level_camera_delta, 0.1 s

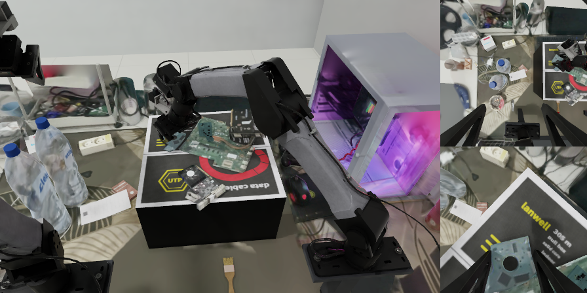R -148 589 691, -33 90 29, 66 0 75, 67. L -400 294 505, -6 88 47, 99 2 10, 92. Camera 820, 0 68 73, 100 0 0

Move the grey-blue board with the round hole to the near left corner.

R494486507504500504495 L500500500
